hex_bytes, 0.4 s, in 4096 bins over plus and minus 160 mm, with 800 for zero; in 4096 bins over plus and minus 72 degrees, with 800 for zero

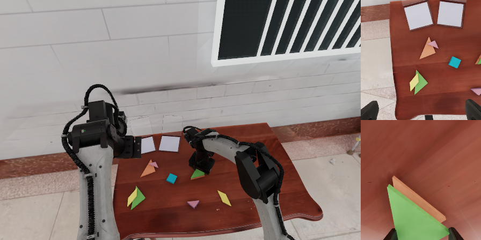R 78 794 444, 0 100 -1, 87 0 -50, 52. L -203 516 368, -1 89 46, 100 0 2, 94. Camera 824, -2 71 70, 100 2 0

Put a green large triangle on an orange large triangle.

8007FB7FA8008008007B9800800800800800800000
